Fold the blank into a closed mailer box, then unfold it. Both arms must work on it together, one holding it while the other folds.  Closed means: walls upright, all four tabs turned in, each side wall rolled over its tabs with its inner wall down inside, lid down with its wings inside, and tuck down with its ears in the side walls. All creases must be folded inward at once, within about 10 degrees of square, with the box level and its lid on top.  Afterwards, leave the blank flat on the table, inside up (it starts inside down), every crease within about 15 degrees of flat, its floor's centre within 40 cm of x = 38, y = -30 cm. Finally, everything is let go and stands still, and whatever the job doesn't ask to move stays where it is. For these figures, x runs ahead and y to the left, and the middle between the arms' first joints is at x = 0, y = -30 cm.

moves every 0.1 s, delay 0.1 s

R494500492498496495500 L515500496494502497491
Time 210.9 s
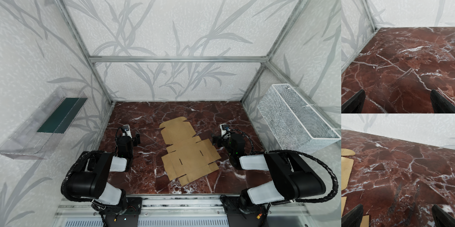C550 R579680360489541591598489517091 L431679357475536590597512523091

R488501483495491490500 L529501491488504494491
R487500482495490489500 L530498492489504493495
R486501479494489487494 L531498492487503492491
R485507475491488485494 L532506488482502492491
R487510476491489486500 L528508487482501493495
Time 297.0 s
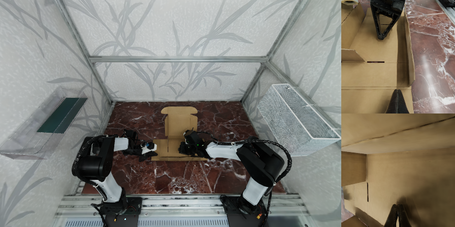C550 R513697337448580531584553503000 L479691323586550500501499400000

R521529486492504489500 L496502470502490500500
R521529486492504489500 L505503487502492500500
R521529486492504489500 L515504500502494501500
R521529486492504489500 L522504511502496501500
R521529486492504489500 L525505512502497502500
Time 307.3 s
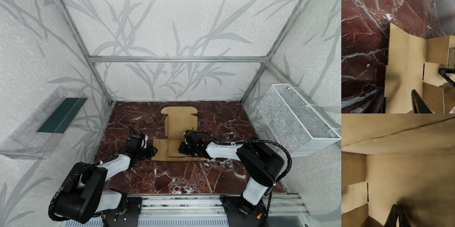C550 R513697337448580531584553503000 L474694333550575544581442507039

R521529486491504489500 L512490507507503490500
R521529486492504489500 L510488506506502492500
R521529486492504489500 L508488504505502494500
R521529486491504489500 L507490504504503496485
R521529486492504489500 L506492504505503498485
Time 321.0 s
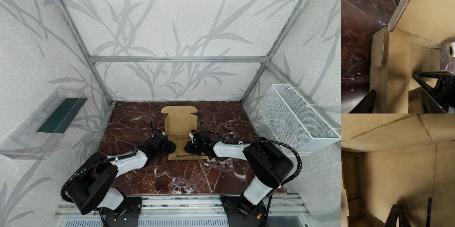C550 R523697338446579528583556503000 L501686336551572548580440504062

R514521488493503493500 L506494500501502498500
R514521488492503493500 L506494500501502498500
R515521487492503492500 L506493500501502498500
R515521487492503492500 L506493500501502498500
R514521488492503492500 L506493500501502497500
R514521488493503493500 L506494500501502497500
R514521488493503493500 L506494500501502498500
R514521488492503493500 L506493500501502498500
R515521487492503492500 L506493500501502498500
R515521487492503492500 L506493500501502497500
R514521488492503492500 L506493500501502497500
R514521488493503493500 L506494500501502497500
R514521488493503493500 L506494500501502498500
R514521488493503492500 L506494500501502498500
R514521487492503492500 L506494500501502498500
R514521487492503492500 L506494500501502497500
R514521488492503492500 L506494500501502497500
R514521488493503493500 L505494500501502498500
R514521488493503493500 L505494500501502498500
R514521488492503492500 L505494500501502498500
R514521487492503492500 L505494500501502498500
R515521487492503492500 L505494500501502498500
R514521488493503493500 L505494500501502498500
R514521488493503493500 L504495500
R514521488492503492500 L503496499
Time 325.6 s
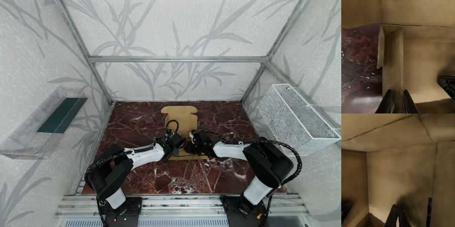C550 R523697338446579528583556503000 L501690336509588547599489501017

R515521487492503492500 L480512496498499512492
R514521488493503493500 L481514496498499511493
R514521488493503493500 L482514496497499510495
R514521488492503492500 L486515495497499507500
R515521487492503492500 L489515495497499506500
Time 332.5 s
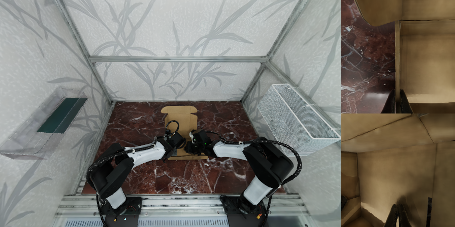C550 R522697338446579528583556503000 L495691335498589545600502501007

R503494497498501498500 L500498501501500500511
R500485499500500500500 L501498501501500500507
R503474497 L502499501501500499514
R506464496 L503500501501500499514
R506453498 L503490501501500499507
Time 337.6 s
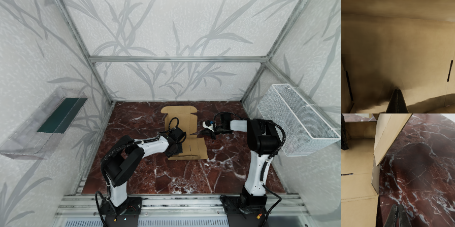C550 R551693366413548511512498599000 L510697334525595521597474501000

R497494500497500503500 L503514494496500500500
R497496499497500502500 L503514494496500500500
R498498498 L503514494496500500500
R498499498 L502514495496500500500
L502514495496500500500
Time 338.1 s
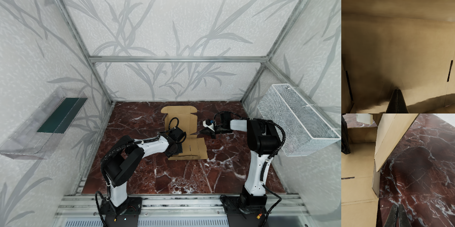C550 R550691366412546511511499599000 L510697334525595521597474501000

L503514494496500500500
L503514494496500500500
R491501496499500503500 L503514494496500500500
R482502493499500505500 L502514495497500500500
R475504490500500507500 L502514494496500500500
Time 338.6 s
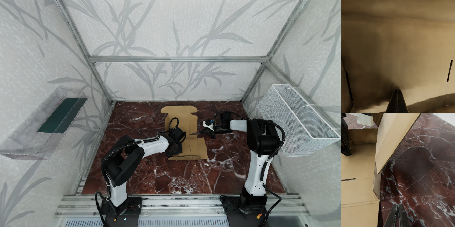C550 R549691366411545510511500599000 L510697334525595520596474501000

R472504490501501508500 L502514494496500500500
R482500487503501506500 L503514494496500500500
R492495485504502504500 L502514494496500500500
R500491482505502502500 L503514494497500500500
R501486479506502502500 L502514495497500501500
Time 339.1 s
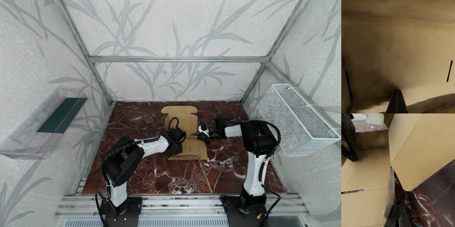C550 R541696357408539507511506599000 L510697334526595520596473501000

R497486482506501501500 L502514495497500501500
R493487487507501501500 L501514495497500501500
R490487491507500500500 L501514495497500501500
R490488491506501500500 L501514495497500501500
R490488496506501500500 L501514495497500501500
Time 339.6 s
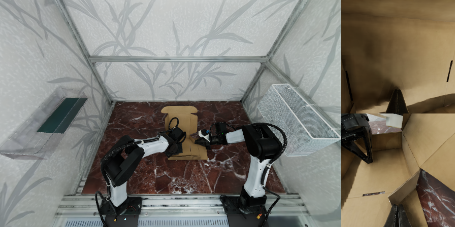C550 R539695349408538507510506599000 L510697334526595520596473501000

R490490500506502499500 L501514495497499501500
R489491504506502499500 L501514495497499501500
R490492504506503498500 L501514495497500501500
R490492505506503498500 L501514496497500501500
R491492505506504498500 L501514496497500501500
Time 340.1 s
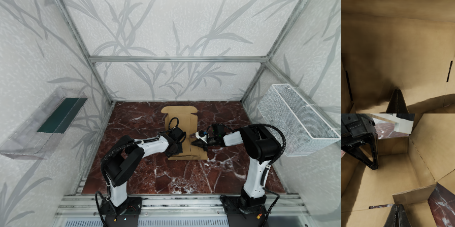C550 R534694346407537506509507599000 L510697334526595520596473502000

R494492506506504498500 L501514495497500501500
R498492507506504498500 L501514495497500501500
R516489504506501494500 L501514495497500501500
R532488499506498489500 L501514495497500501500
R535487498506497487500 L501514495497500501500
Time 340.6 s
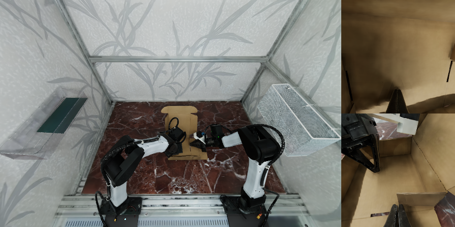C550 R531694345408538505509507599000 L510697334526595520596473502000

R535490486506498490500 L501514495497500501500
R529497468503498492500 L501514495497500501500
R525501462501498494500 L501514495497500501500
R524500461502499495500 L501514495497500501500
R527498464504500496500 L501514495497500501500
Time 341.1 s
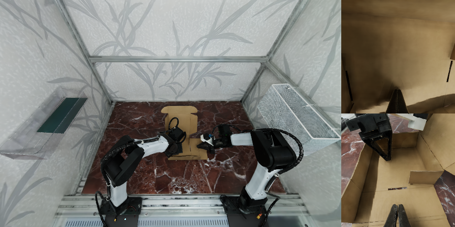C550 R542690339411545504506504600000 L510697334526595520596473502000

R524497466504500497500 L501514495497500501500
R517499463504499497500 L501514495497500501500
R509501459504499498500 L501514495497500501500
R505502467503499498500 L501514495497500501500
R504502469503500498500 L501514495497500501500
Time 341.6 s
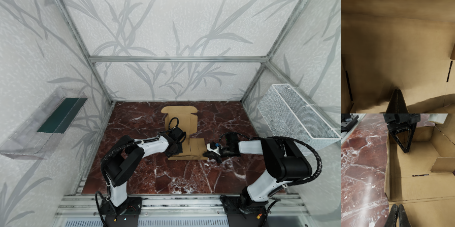C550 R549691323411546504506504600000 L510697334526594520596473502000

R504502469504500498500 L501514495497500501500
R504502473504500498500 L501514495497500501500
R495502487505500498500 L501514495497500501500
R487503500505500498500 L501514495497500501500
R480504502504501498500 L501514495497500501500
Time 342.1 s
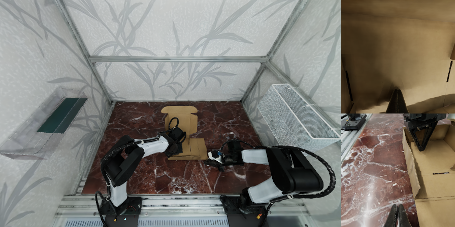C550 R549691313411546503505503600000 L510697334526594520596473502000

R478504505504502498500 L501514495497500501500
R486503518504504498500 L501514495497500501500
R494501530504505498500 L501514495497500501500
R501501538504505498500 L501514496497500501500
R502501539504504497500 L501514495497500501500
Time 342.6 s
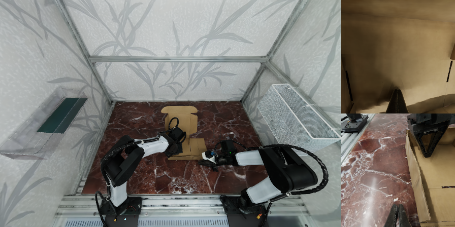C550 R541692315411545500503504600000 L510697334526594520596473502000

R500501532504503497500 L501514495497500501500
R498502523503503497500 L501514495497500501500
R496503518502503497500 L501514495497500501500
R494503518501503497500 L501514495497500501500
R491502516503502497500 L501514495497500501500
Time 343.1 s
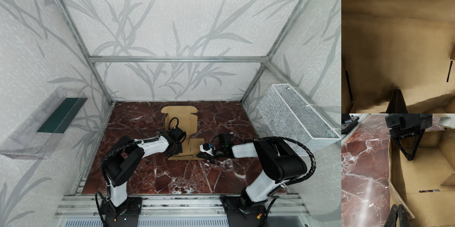C550 R539692324411545502504503600000 L510697334526594520596473502000

R490502514503502497500 L501514495497500501500
R490502510504503497500 L501514495497500501500
R490502510504503497500 L501514495497500501500
R490501511504503497500 L501514495497500501500
R490501511503503498500 L501514495497500501500
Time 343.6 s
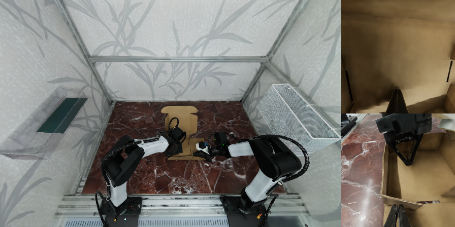C550 R534692326411546501503504600000 L510697334526594520596473502000

R494501511503504498500 L501514495497500501500
R498500510504504498500 L501514495497500501500
R515497511505503498500 L501514495497500501500
R531495511505503498500 L501514495497500501500
R538494510504502498500 L501514495497500501500
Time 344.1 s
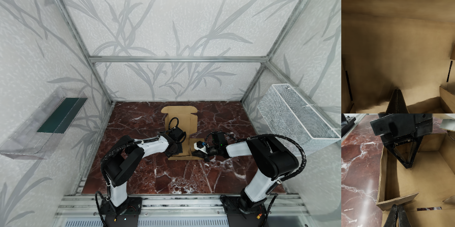C550 R533693327411546502505505600000 L510697334526594520596473502000

R530491506500506497500 L501514495497500501500
R518490499495509497500 L501514495497500501500
R511489498491513496500 L501514495497500501500
R513493500487517495500 L501514496497500501500
R515497503485519493500 L501514495497500501500
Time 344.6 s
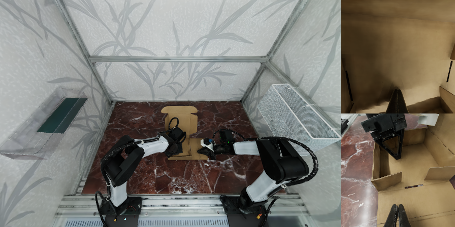C550 R542690330412548508513508599000 L510697334526594520596473502000

R517499504484521493500 L501514495497500501500
R518499504483522492500 L501514495497500501500
R519499504483523492500 L501514495497500501500
R518499505483523492500 L501514495497500501500
R519500505483523492500 L501514495497500501500
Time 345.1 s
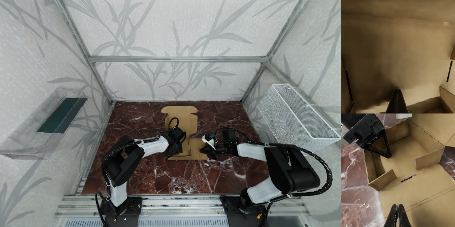C550 R545687331418555515536529589000 L510697334526594520596473502000

R520500504483523492500 L501514495497500501500
R520499505484523492500 L501514495497500501500
R520497507485523492500 L501514495497500501500
R520496508486523491500 L501514495497500501500
R518497510488524494514 L501514496497500501500
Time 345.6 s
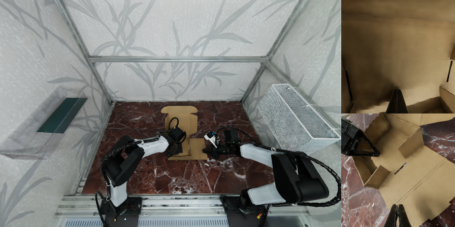C550 R550687330426565519557545569000 L510697334526594520596473502000

R517499511490525497509 L501514495497500501500
R516501511492526500513 L501514495497500501500
R515503510493527501505 L501514495497500501500
R515502512494527501512 L501514495497500501500
R515499515496528501509 L501514495497500501500
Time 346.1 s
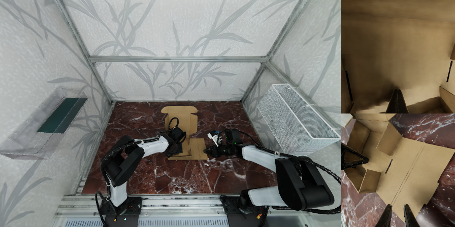C550 R553689331432569525572555542017 L510697334526594520596473502000

R514498517497527501513 L501514495497500501500
R515498516497527501509 L501514495497500501500
R515498516497528502512 L501514495497500501500
R514498515498528502508 L501514495497500501500
R510501514501521501505 L501514495497500501500
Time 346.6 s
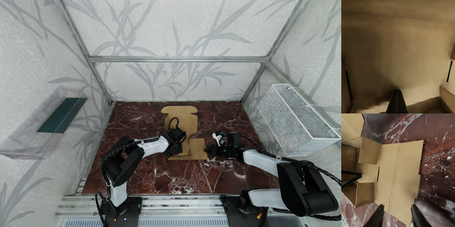C550 R556690332438571535578562512037 L510697334526594520596473502000

R506502514503514500500 L501514495497500501500
R505502513506509500500 L501514495497500501500
R504504511506506499500 L501514495497500501500
R503506509506504499500 L501514495497500501500
R502506510506503499500 L501514495497500501500
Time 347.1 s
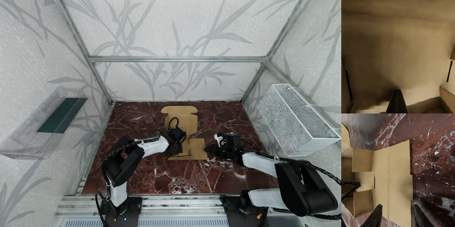C550 R556692333441570540576565499039 L510697334526594520596473502000

R503504510507503499500 L501514495497500501500
R503500509507503498500 L501514495497500501500
R504498508507503498500 L501514495497500501500
R504498507506502498500 L501514495497500501500
R505498507506503497500 L501514495497500501500
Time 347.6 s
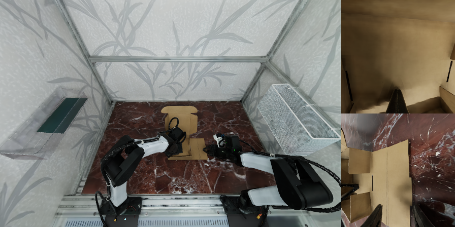C550 R556694334440569541575566499039 L510697334526594520596473502000

R505499506505502497500 L501514495497500501500
R505499506505502497500 L501514495497500501500
R505498506505503497500 L501514495497500501500
R505499506505503497500 L501514495497500501500
R505498506505502497500 L501514495497500501500
R506499507506502497500 L501514495497500501500
R506498507506502497500 L501514495497500501500
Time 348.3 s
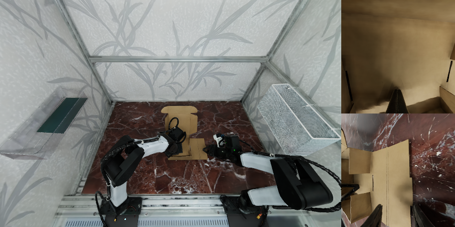C550 R555694334440569540575566499039 L510697334526594520596473502000

R506498507506502497500 L501514495497500501500
R506498506506502497500 L501514495497500501500
R506498507506502497500 L501514496497500501500
R506498507506502497500 L501514495497500501500
R506498507506502497500 L501514495497500501500
R506498507506502497500 L501514495497500501500
R506498507506502497500 L501514495497500501500
R506498506505502497500 L501514495497500501500
R505498505504502498500 L501514495497500501500
R503498503503501498500 L501514495497500501500
R502498502502501499500 L501514495497500501500
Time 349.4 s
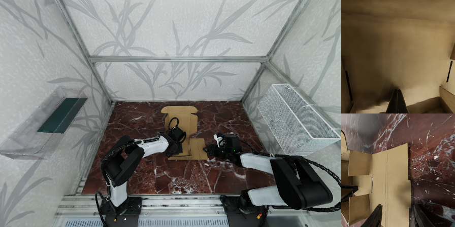C550 R556694335441568543576565500039 L510697334526594520596473502000

R502498502 L501514495497500501500
R502498502 L501514495497500501500
R502498502 L501514495497500501500
R501499502502501496500 L501514495497500501500
R500500503502501493500 L501514495497500501500
R500502503502501491500 L501514495497500501500
R500503503501501490500 L501514495497500501500
R501503503500501489500 L501514495497500501500
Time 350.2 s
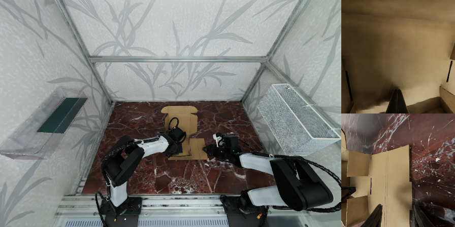C550 R555694336444570545579562502039 L510697334526594520596473502000

R501504503499502489500 L501514495497500501500
R499503501498501490500 L501514495497500501500
R498503499498501492500 L501514495497500501500
R496502499498501494500 L501514496497500501500
R494502498498500496500 L501514496497500501500
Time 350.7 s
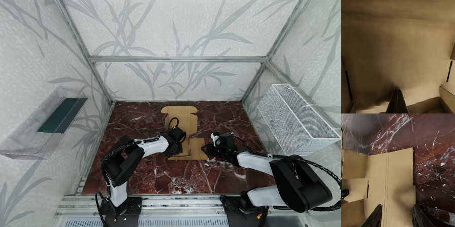C550 R554695337451574545584553503039 L510697334526594520596473502000

R494500498498501497500 L501514495497500501500
R495498499498502497500 L501514495497500501500
R494491499498501500500 L501514495497500501500
R494485498 L501514495497500501500
R493477498498500506500 L501514495497500501500
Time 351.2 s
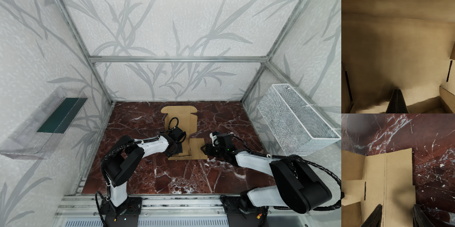C550 R554695337456577546587549502039 L510697334526594520596473502000

R492470499499500509500 L501514495497500501500
R493478500499500511500 L501514495497500501500
R495489500499500511500 L501514495497500501500
R498498500498500512500 L501514495497500501500
R498502500499500512500 L501514495497500501500
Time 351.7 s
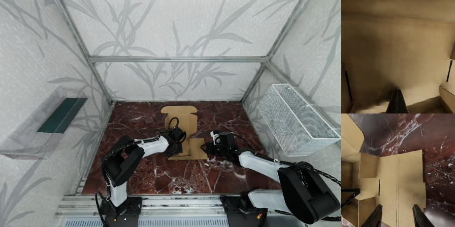C550 R552689337449573546582557502039 L510697334526594520596473502000

R496505500499500511500 L501514495497500501500
R492504501500500509500 L501514495497500501500
R491502502501500508500 L501514495497500501500
R492499503502500506500 L501514495497500501500
R495498503501500505500 L501514495497500501500
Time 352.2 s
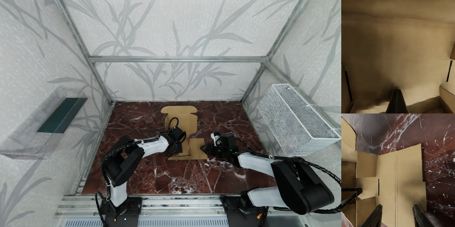C550 R551692336443569544577564500039 L510697334526594520596473502000

R496496503501500504500 L501514495497500501500
R497498502501500501485 L501514495497500501500
R497500501500500499485 L501514495497500501500
R498502502500500497479 L501514495497500501500
R498503502500500495487 L501514495497500501500
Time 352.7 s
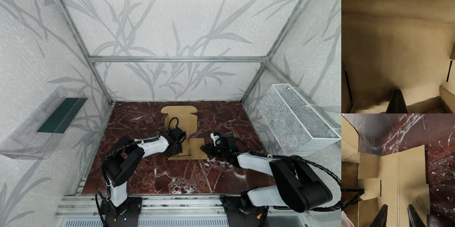C550 R550692336441567545576565501022 L510697334526594520596473502000

R499503503500501494481 L501514495497500501500
R500502504500501494487 L501514495497500501500
R500500505501501495500 L501514495497500501500
R501499505501501496500 L501514495497500501500
R500499504 L501514495497500501500
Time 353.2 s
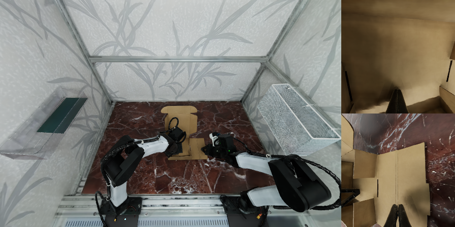C550 R550693336445570545579561501000 L510697334526594520596473502000

R500499504 L501514495497500501500
R499498504 L501514495497500501500
R499498504 L501514495497500501500
R499498504 L501514495497500501500
R499498504 L501514495497500501500
R499497504 L501514495497500501500
R499497504 L501514495497500501500
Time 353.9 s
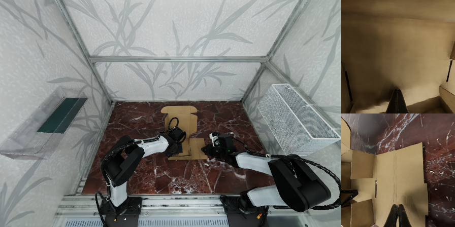C550 R550694336446571545580560500000 L510697334526594520596473502000

R499498503 L501514495497500501500
R499499501 L501514495497500501500
L501514495497500501500
L501514495497500501500
L501514495497500501500
L500514495497500501500
R500499502 L500514495497500501500
R500498502 L501514495497500501500
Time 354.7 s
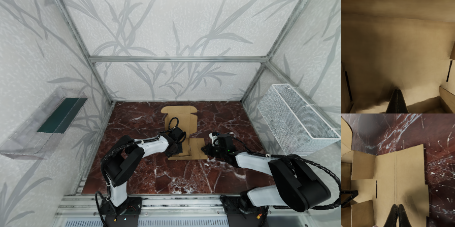C550 R550693337446571545580560501000 L510697334526594520596473502000

L501514495497500501500
L501514495497500501500
L501514495497500501500
R503498501498499495515 L501514495497500501500
R507496502497498489515 L501514495497500501500
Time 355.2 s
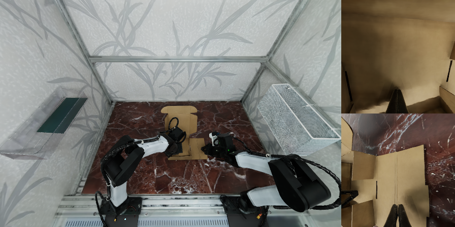C550 R550693337447572545581559501001 L510697334526594520596473502000

R510495502496497484526 L501514495497500501500
R513497498494496482515 L501514495497500501500
R516499494493496480522 L501514495497500501500
R517500492492496479515 L501514495497500501500
R513508491494498479510 L501514495497500501500
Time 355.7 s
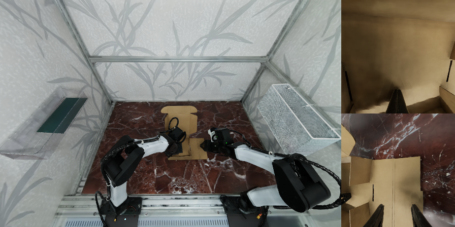C550 R552690340459582540590544502039 L510697334526594520596473502000

R510514491495499480500 L501514495497500501500
R509520490496500481500 L501514495497500501500
R509519492496501486500 L501514495497500501500
R508514496498502491500 L501514495497500501500
R507509499499502495500 L501514495497500501500
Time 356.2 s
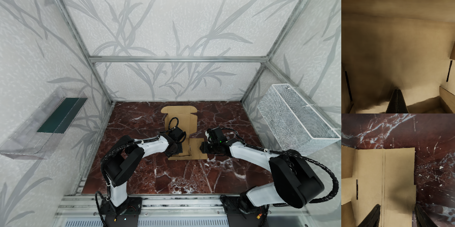C550 R553694337474590535596526504044 L510697334526594520596473502000

R505509499499502497500 L501514495497500501500
R503510498 L501514495497500501500
R502509498 L501514495497500501500
R502508498 L501514495497500501500
R502507497 L501514495497500501500
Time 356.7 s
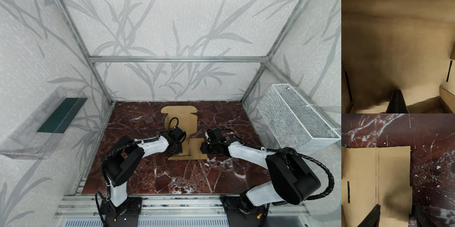C550 R554696337478591535597522503044 L510697334526594520596473502000

R503507496 L501514495497500501500
R503507495 L501514495497500501500
R503507495 L501514495497500501500
R503507495 L501514495497500501500
R503507495 L501514495497500501500
R503507495 L501514495497500501500
R504507495 L501514495497500501500
R503506495 L501514495497500501500
